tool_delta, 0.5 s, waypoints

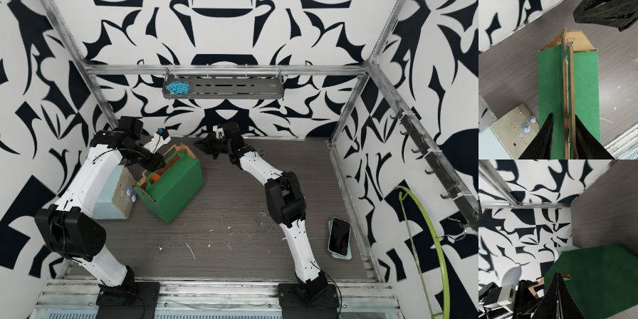R -169 690 625, -92 23 30, 22 97 -8, 0. L -290 672 509, 26 89 36, 83 -1 -56, 28. Camera 914, 1 78 62, 100 -1 0

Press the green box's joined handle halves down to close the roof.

R500501500500500500500 L497509510501501500490
